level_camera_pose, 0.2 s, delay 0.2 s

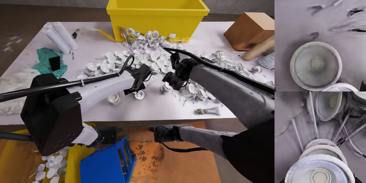R 227 448 259, 16 95 26, 79 3 -61, 68. L -22 495 245, -7 95 30, 94 -4 35, 91. Camera 557, 1 91 41, 100 -1 0
R557612315516595526579503439068 L495624311493595530594496535091

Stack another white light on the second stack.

R557614315516596522579501438061 L493633315491596525594500534092
